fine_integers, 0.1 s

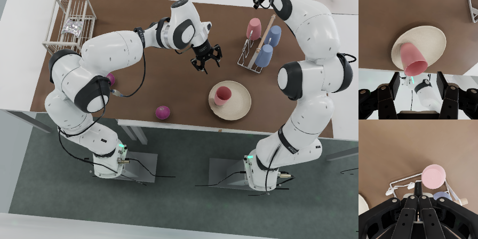R 675 -281 276, 7 15 -99, 76 -65 -4, 0. L 362 -93 205, -27 -47 -84, 47 -83 32, 61. Camera -217 21 1193, 31 2 -95, 8 -100 1
67492,-28118,27640,-27575,-12571,-1955,1,36180,-9286,20454,26029,5744,-5281,6109

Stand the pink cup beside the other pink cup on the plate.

67492,-28120,27639,-27578,-12566,-1955,4001,36176,-9289,20455,26029,5743,-5282,6159
